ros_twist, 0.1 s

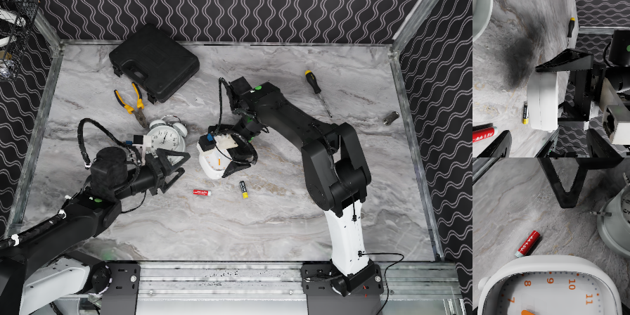R 296 13 76, -39 59 -71, 87 49 -6, 92. L 268 101 119, 48 -79 -39, 23 -31 92, 68. Camera 0 -28 852, 37 -1 -93, 0 -100 1

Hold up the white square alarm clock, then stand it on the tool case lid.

right_twist: {linear: {x: -0.003, y: 0.000, z: -0.006}, angular: {x: 0.00, y: 0.05, z: -0.02}}
right_gripper: {position: 0.051}
left_twist: {linear: {x: 0.001, y: -0.030, z: -0.006}, angular: {x: -0.01, y: 0.00, z: -0.05}}
left_gripper: {position: 0.069}
